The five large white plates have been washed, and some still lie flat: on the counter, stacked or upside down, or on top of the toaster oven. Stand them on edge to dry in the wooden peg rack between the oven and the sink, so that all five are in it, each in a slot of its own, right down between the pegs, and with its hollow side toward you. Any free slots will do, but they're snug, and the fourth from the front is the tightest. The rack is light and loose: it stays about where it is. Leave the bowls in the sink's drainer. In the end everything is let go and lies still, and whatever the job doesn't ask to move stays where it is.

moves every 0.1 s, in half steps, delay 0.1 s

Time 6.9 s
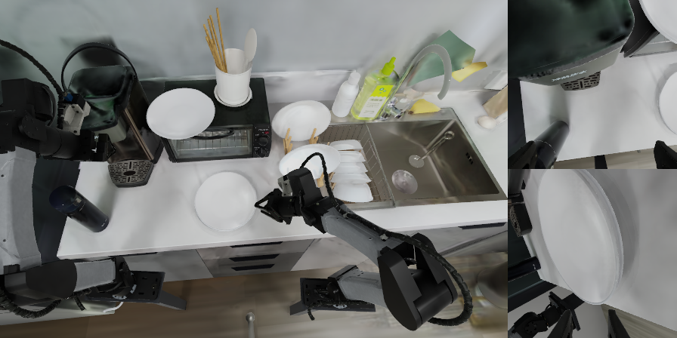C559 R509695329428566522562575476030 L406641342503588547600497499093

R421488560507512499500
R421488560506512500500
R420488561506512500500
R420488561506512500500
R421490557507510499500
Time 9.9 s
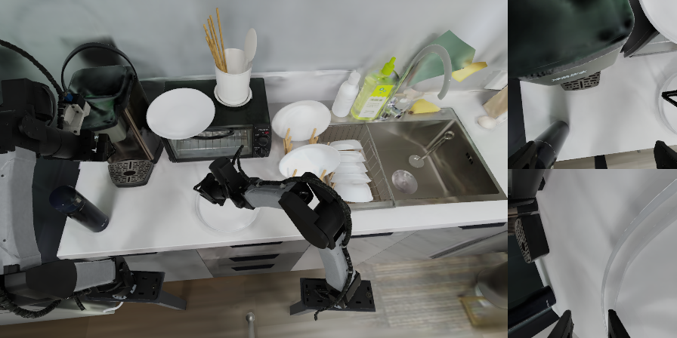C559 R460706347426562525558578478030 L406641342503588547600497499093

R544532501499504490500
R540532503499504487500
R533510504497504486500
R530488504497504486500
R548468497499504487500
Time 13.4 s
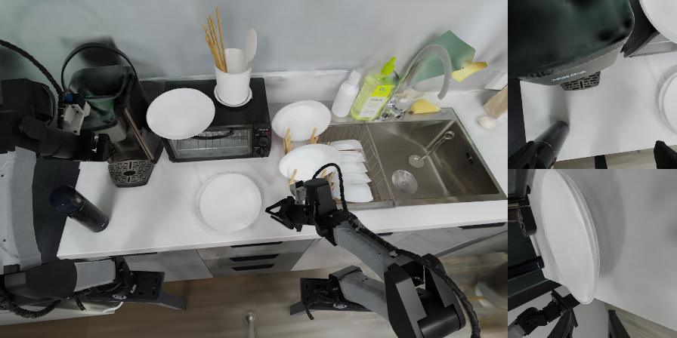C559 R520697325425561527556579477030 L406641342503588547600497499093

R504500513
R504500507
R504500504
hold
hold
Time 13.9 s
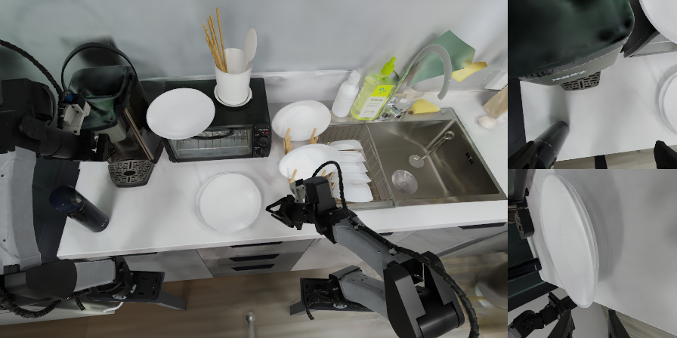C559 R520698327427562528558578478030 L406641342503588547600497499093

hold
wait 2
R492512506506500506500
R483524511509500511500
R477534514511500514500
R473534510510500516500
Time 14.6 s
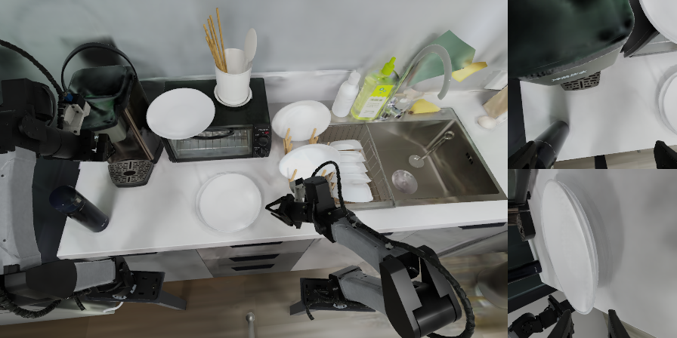C559 R520700329426561529557579479030 L406641342503588547600497499093

R473514510511500514500
R470500510510498513500
R472496509509500511500
R475504503504500507500
R480506500
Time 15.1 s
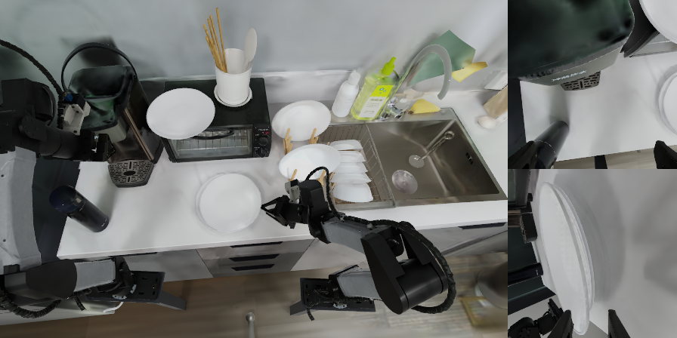C559 R516704331423556531553583482030 L406641342503588547600497499093

R483506500
R484508501
R482508501
R484506501
R487500501
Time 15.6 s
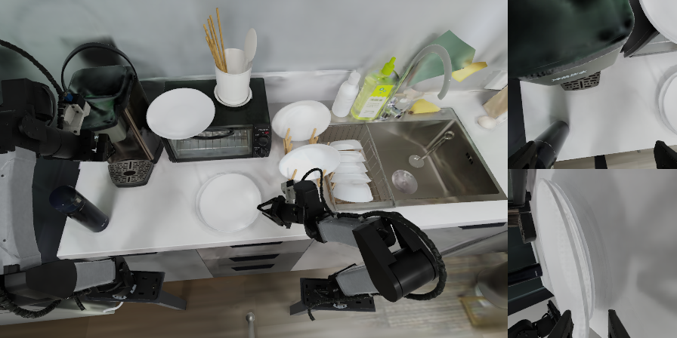C559 R513706331423556531553583482030 L406641342503588547600497499093

R490496501
R492494500
R493496499
R494498497
R496498499
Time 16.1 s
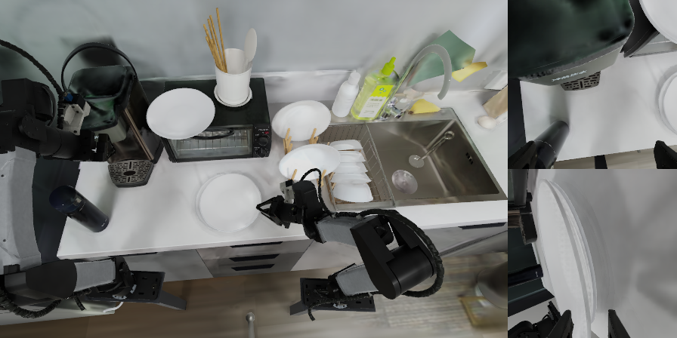C559 R512706332423555532552583482030 L406641342503588547600497499093

hold
R499504496
R501504496
R501504496
R504506496
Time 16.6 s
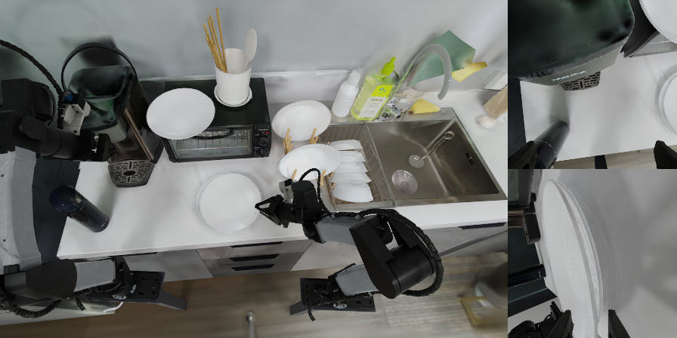C559 R511705332422554533551584483030 L406641342503588547600497499093

R503504494
R503504494
R503502497
hold
hold
R501500499500500500470
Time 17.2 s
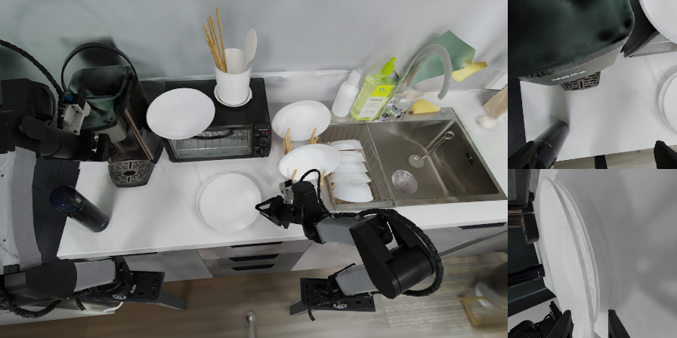C559 R512706332423554532552584482030 L406641342503588547600497499093

R500500500500500500470
R500500500500500500489
hold
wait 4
R500484500
R501468501
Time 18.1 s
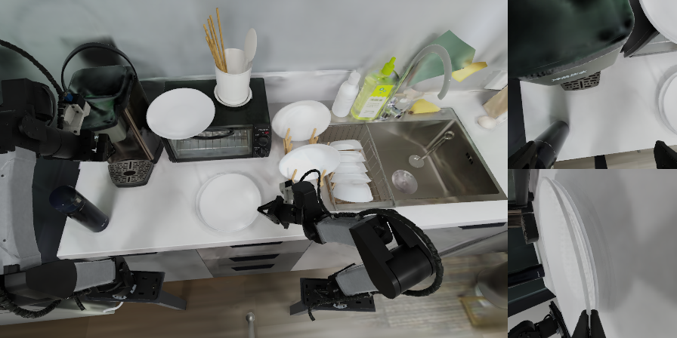C559 R512706332423555532552584482003 L406641342503588547600497499093

R507444501506496497498
R507422507511492497498
R511400514525484494498
R513380524538478496498
R517366531551472494498
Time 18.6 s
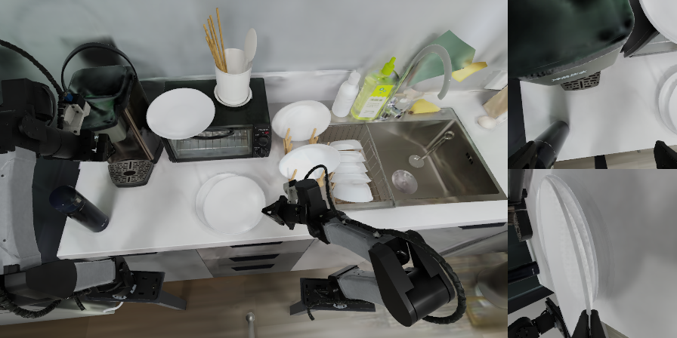C559 R516701329427561530558579481003 L406641342503588547600497499093

R517362528555466493498
R518362527557462491498
R517364523557458491498
R518362524559458491498
R518358527562458491498
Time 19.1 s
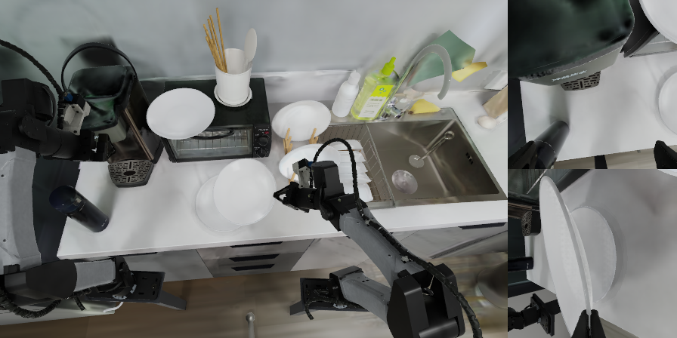C559 R524684336431562536569572508003 L406641342503588547600497499093

R520356531562458491498
R519352535565458491498
R517354540565460491498
R517362542561460490498
R519370544559462488498
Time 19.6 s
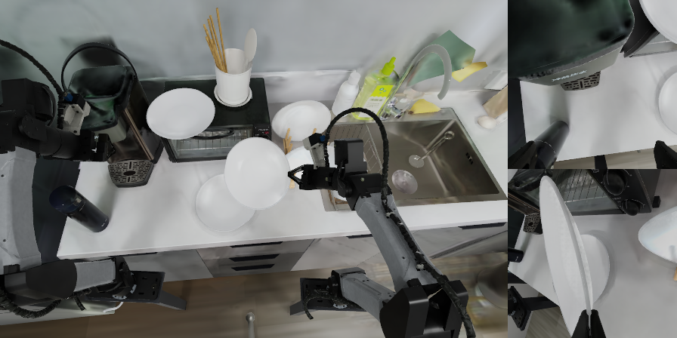C559 R533664344433560544574555538003 L406641342503588547600497499093

R521372547559462488498
R521372547561462490498
R520372548562462491498
R520374548562462491498
R520376548564460490498
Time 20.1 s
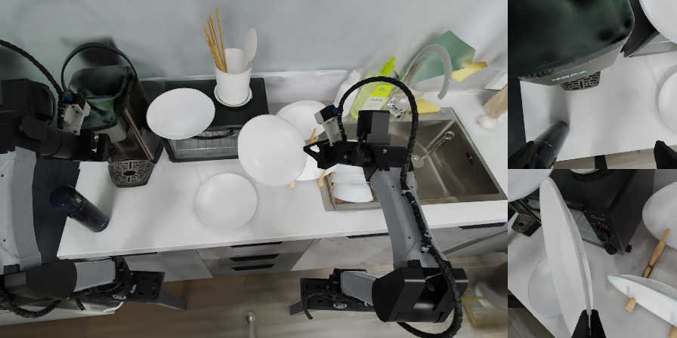C559 R542649356436557551574530560003 L406641342503588547600497499093

R521380549564460490498
R524382549564460490498
R526390548564460490498
R524396547562460488498
R507414527549466496498
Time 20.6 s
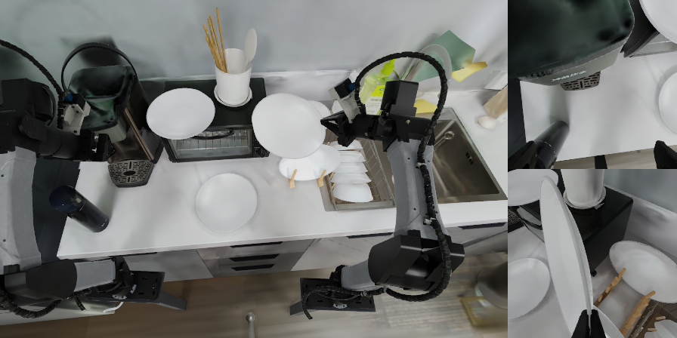C559 R552636369436551557566500575003 L406641342503588547600497499093

R507418527548466494498
R519420535554468491498
R534418554562468486498
R548424565568472480498
R551432565568472477498
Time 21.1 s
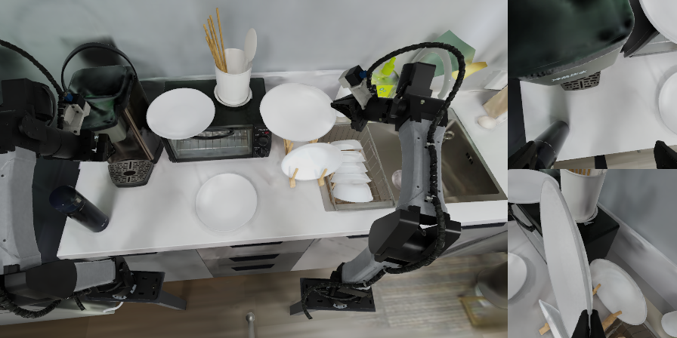C559 R559629378432545558554478581003 L406641342503588547600497499093

R538432558565468477498
R524440547558468481498
R516450535551468486498
R503470523537472494498
R496484518527474498498
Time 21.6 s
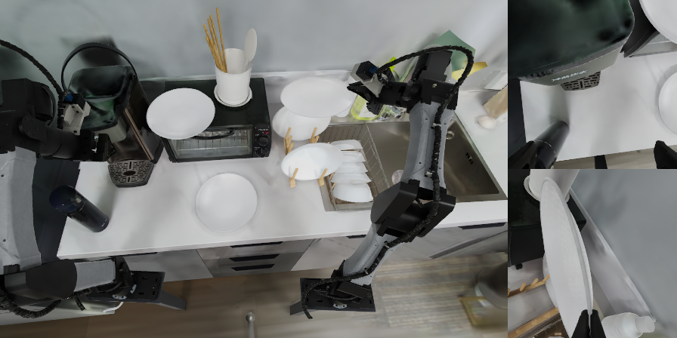C559 R571628392435542563540448576003 L406641342503588547600497499093

R487500516514478503498
R483506514509482506498
R480512511504484507498
R480512509503486508498
R480504506503488508498
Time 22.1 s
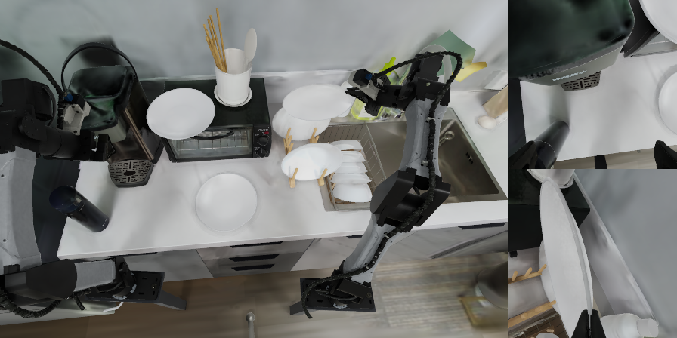C559 R573637397434545560534447578003 L406641342503588547600497499093

R479508507501488510498
R477508506500490508498
R477508506500490508498
R480504506500490508498
R482496504501490510498
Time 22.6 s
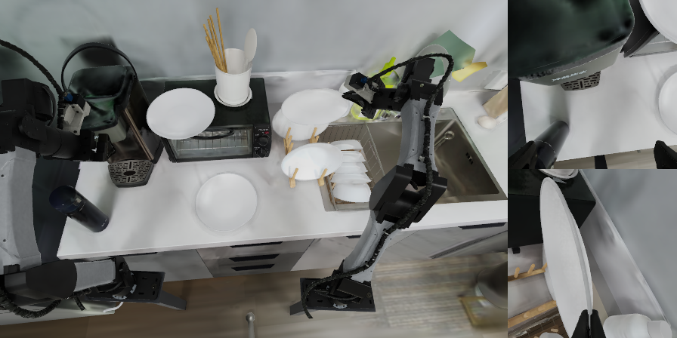C559 R572642399434548558534450580003 L406641342503588547600497499093

R482494501501490510498
R482486501504492510498
R479482501506492508498
R477482503507490510498
R477482503507490510498
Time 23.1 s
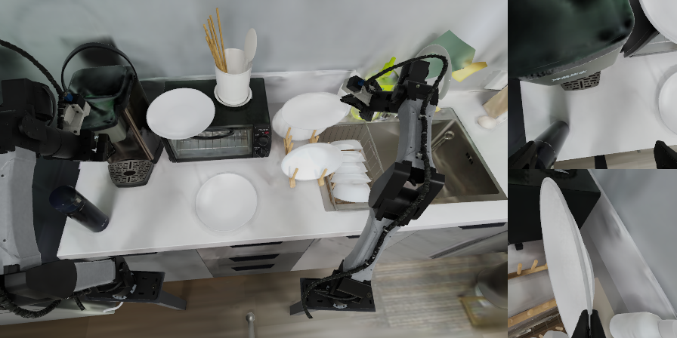C559 R573647400434550556533454582003 L406641342503588547600497499093

R480480503507490510498
R482478501507492510498
R482474501507492510498
R480470500509492511498
R480470500509490511498
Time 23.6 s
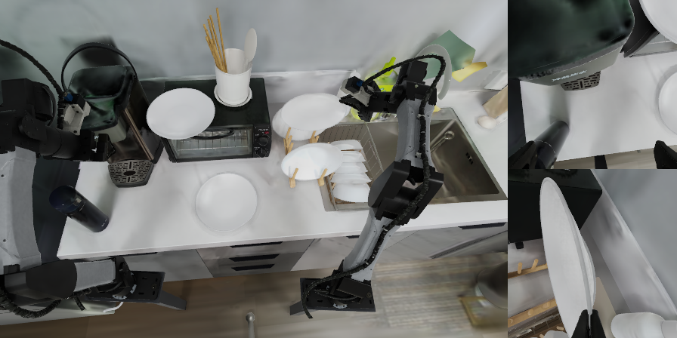C559 R572649400434551555533454582003 L406641342503588547600497499093

R482470499509492511498
R482470499509492511498
R484472499507492510498
R489476497506494508498
R493482499504496507498
R497496497
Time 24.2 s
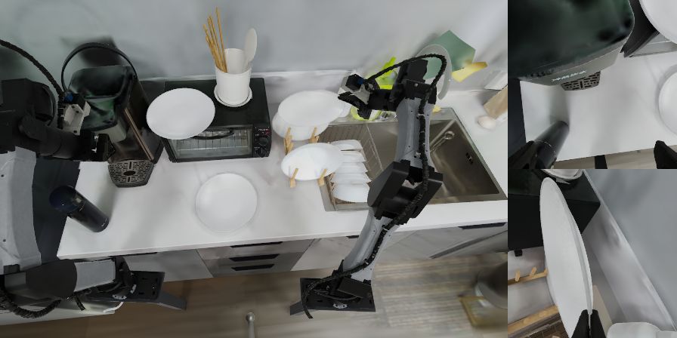C559 R570645400430546554532452582003 L406641342503588547600497499093

hold
R501504499
R503504500
R503506500
R503506497
R501506499
R503504497
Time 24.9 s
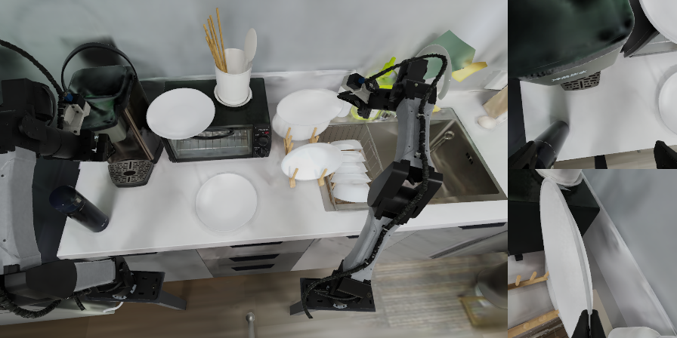C559 R570644400429545554532452582003 L406641342503588547600497499093

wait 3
R503504500500498500498
R503510503501496501498
R503522508500492503498
R500532511500490506498
R501546513497490506498
R501552513497492506498
